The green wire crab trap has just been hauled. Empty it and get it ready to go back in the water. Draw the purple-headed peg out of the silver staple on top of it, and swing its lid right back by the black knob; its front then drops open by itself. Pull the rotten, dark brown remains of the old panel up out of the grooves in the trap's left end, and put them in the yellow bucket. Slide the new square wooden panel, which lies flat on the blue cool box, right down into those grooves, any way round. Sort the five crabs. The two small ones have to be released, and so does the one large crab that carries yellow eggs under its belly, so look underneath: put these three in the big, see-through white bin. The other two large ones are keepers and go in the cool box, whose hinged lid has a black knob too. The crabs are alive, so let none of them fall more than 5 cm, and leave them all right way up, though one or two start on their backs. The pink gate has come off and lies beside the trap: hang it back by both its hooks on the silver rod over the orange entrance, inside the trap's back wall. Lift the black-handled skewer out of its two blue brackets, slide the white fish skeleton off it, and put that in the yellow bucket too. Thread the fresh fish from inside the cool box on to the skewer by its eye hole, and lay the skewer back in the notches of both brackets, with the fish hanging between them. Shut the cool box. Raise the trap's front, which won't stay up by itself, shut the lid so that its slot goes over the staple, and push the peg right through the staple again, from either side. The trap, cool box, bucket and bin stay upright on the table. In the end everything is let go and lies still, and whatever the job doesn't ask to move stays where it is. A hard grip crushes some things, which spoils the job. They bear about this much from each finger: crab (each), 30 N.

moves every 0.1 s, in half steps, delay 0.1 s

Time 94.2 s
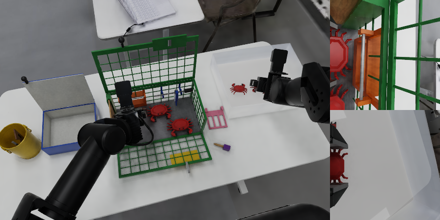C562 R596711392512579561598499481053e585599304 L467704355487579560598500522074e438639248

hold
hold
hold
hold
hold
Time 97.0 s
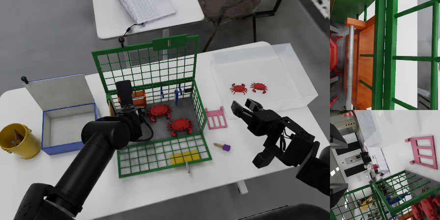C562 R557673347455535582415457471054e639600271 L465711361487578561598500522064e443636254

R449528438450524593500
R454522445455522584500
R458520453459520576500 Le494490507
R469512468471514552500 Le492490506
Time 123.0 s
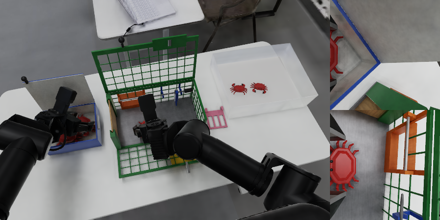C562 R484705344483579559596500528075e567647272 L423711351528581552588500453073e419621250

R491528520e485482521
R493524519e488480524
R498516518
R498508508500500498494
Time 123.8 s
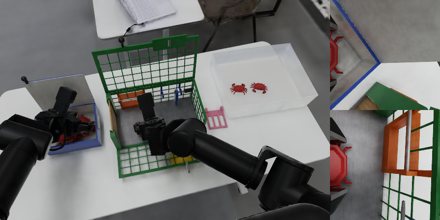C562 R482711349483579559596500527066e563643275 L423711351528581552588500453073e419621250

R498498500500500500488
R500498500500500500494
R500500500500500500494
R500500500500500500494
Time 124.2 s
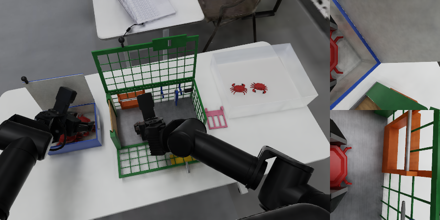C562 R482711349483579559596500527064e563643275 L423711351528581552588500453073e419621250

R500500500500500500504
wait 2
R500482502 L499482498
R500466502 L497462495
R501440506 L487422495504496501494
R504424509502502500500 L483396494506494499494
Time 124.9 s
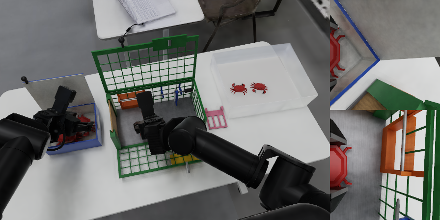C562 R482707348484579559596499527064e565643276 L423706350527581552588500453072e415619246

R524406518501510502500e535484527 L458382494526482496488
R544398523500514502500e544482529 L436382492543466494488
R570402534502516500500 L419392476547460493488
R580410534500516502500 L424392475549460492488
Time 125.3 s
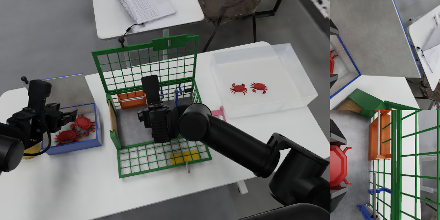C562 R489689351488580559598500520064e571641280 L414683349518566572595506471058e402613231

R602438539500516502500 L424394475547460493488e473494403
R611458542500514500500 L426398476545460493490e482498421
R622482540498512500500 L434416502546460491495
R619490542500510500500e582484502 L438440528543462494500
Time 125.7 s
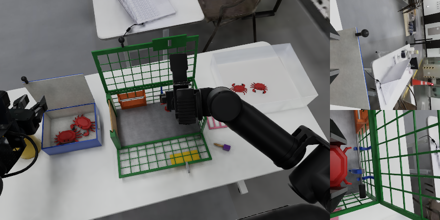C562 R510677359494581559600500510064e584639282 L398660347495535594600505503044e397612214

R624498541500510500500 L465476543528476495500
R621498542500510500500 L483498543514488495500
R622500540500510500500 L491498527507494498500
R622500540498510500500 L495490511
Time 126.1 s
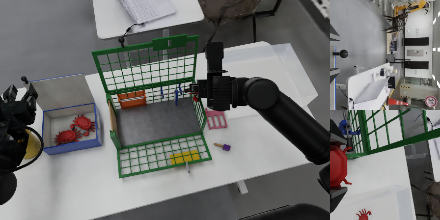C562 R534676367498581559600501503064e600635281 L391656354482519596598500518043e400619218

R624502539498512500500 L495492503
R626500541498512500500 L497492503
R624502539498510500500 L498492501
R626500541500510498500 L498496501
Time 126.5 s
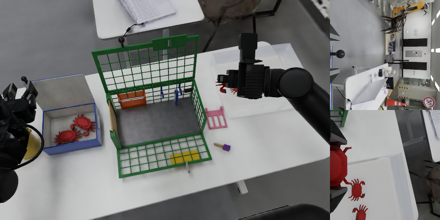C562 R559677375501582558600501496064e611630280 L391655355481518597598500519043e401620219

R625496543500512498500
R623496543498512500500
R621498542498512500500
R622498540500512500500
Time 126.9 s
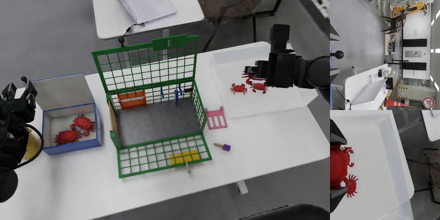C562 R580677382505582557600501491064e618624279 L391655355481518597598500519043e401620219

R618506539500512500500
R618514539498514500500e496480517
R603542532496518499500e478494521
R585564529498520501500
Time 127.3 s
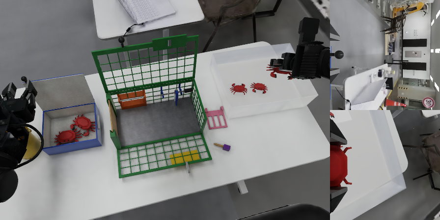C562 R608680391511582556598500481064e619619282 L391655355481518597598500519043e401620219

R550588516498514501500
R525600506498510500500
R504600501
R500594498
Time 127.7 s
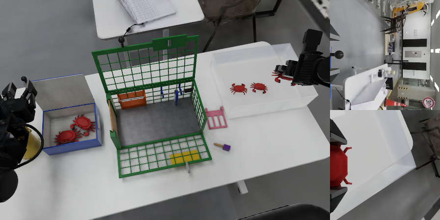C562 R617698395516583554596500472064e611620287 L391655355481518597598500519043e401620219

R500566498
R499542498
R501516502500500500514
R500504502500500500512
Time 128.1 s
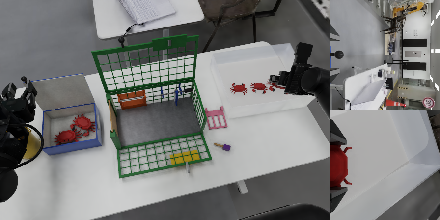C562 R617710394516583553596500471064e602622291 L391655355481518597598500519043e401620219

R501498502500500500509
hold
hold
hold
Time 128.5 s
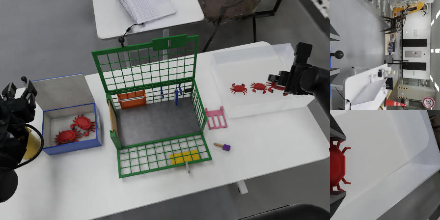C562 R617710395516583553596500471075e601621292 L391655355481518597598500519043e401620219

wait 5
R500484498 L496502517500500500491
R499466496 L493506535500500500491
R492434490500498500460 L493506544500500500494
R482414481498496501460 L491506543
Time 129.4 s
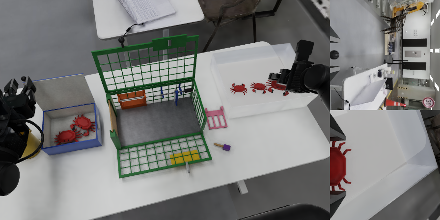C562 R616706393516584552596499472070e606621289 L390655359481518597598500519035e403621223

R453412474495488505460 L494504523500500500466
R429420464490482506474 L501502506500500500466
R405444458488478507485 L500504500498500500478
R398460454488478507494 L500504500498500500485
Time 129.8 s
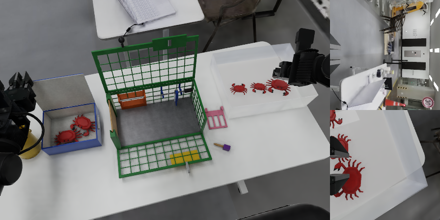C562 R604690387508588548598501481023e616621284 L389655364481517597598500519016e405622227

R391480450488480507500 L500504498500500500485
R386488451488480507500 L500504498500500500485
R385492449487478509500 L500504498
R384490451487478509500e459528506 L500504500
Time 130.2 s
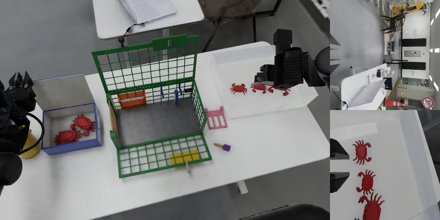C562 R582686376497592539600506495020e614623283 L389655364481517597598500519016e405622227

R387492449488480507500e454526509 L500504500
R379490449487482509500 L500504500
R392494453488482507500
R395496458488480507500
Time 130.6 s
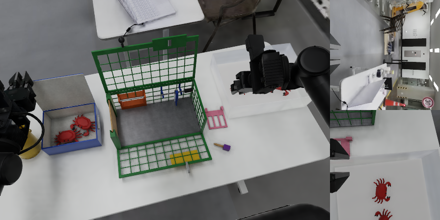C562 R558684365487595528599511509020e605628285 L389655364481517597598500519016e405622227

R423528477491486504500
R443556496496492501500
R471556501
R484542506
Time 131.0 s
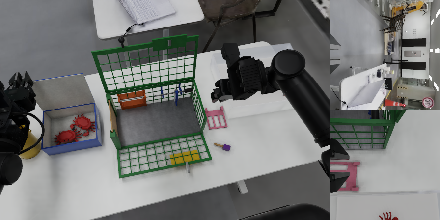C562 R543691361482596522597515517020e597629288 L389655364481517597598500519016e405622227

R499522506
R500504502e505494503
R500498502e507494504
R503498503
